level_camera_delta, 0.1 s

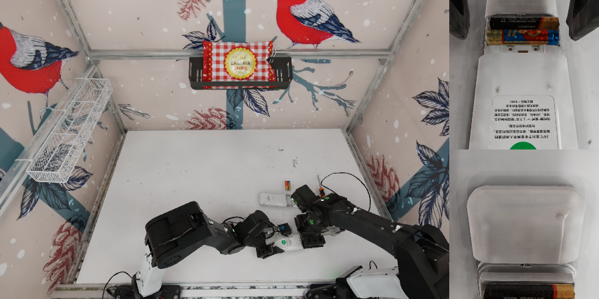R 280 850 304, -1 100 1, 10 1 -99, 57. L 194 868 293, 79 60 7, 9 -1 -100, 54. Camera 885, 0 77 64, 100 0 0

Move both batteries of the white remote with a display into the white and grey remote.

R504508497499499499501 L500500500500500500488
